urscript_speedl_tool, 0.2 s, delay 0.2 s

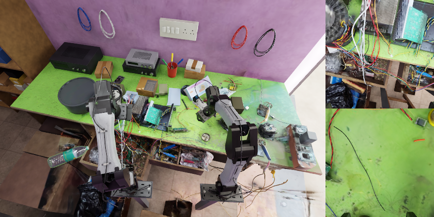R 220 880 541, -18 96 23, 79 0 61, 54. L -210 681 441, 3 89 45, 100 -2 -3, 92. Camera 983, -1 82 57, 100 2 0

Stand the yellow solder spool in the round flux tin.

speedl(in_tool([0.112, 0.069, 0.126, -0.02, 0.02, 0.15]), a=5) # right
rq_move(106) # right
speedl(in_tool([0.000, 0.000, 0.000, 0.00, 0.00, 0.00]), a=5) # left
rq_move(0) # left
